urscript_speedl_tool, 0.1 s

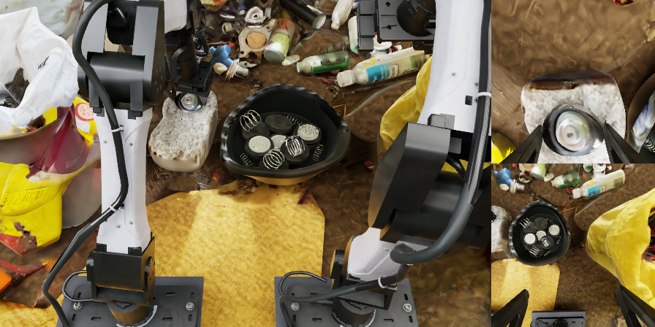R 217 392 522, 1 88 47, 100 -1 1, 92. L -119 665 705, 2 99 15, 98 1 -21, 63. Camera 754, 0 79 62, 100 -1 0

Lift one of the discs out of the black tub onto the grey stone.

speedl(in_tool([0.000, 0.000, 0.000, 0.00, 0.00, 0.00]), a=5) # right
rq_move(0) # right
speedl(in_tool([0.000, 0.000, 0.000, 0.00, 0.00, 0.00]), a=5) # left
rq_move(114) # left
